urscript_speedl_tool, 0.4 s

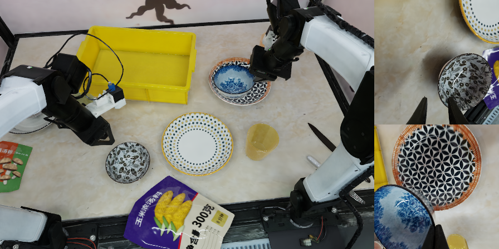R 195 575 492, -21 95 23, 95 25 -16, 3. L -208 613 322, 36 93 1, 70 -26 -67, 25. Camera 715, 0 86 51, 100 0 0

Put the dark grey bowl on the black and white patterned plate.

speedl(in_tool([0.072, 0.089, 0.117, -0.04, 0.04, 0.21]), a=5) # right
rq_move(255) # right
speedl(in_tool([-0.001, -0.001, 0.001, 0.01, 0.01, -0.01]), a=5) # left
rq_move(184) # left
